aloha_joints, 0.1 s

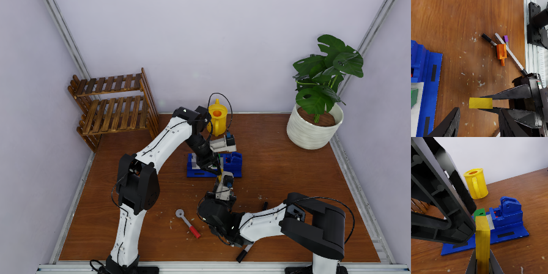R joints 67 108 47 36 67 39, 294 4 121, 98 -2 -18, -7 -97 -24, 12. L joints -28 125 120 -84 39 53, 322 9 166, -30 -56 -77, -93 -3 37, 46. Camera -108 43 882, 63 1 -78, 0 -100 -1
[-0.493, 2.177, 2.090, -1.460, 0.683, 0.924, 0.51, 1.167, 1.893, 0.814, 0.628, 1.169, 0.674, 0.13]

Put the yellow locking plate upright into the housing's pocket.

[-0.508, 2.146, 2.026, -1.375, 0.699, 0.904, 0.50, 1.167, 1.893, 0.814, 0.628, 1.169, 0.674, 0.00]
